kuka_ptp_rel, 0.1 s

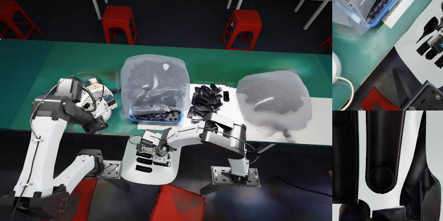R joints 75 115 61 -26 -2 -10, 89 45 -38, 1 17 -98, 100 -8 0, 27. L joints 1 49 62 -87 18 47, 137 260 212, 26 -31 -91, -75 -66 0, 41. Camera -154 9 842, 50 1 -87, 5 -100 2

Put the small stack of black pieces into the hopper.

R: PTP_REL {A1 0.00, A2 0.05, A3 0.01, A4 0.00, A5 0.01, A6 0.01}
R: GRIP(21.8)
L: GRIP(41.2)
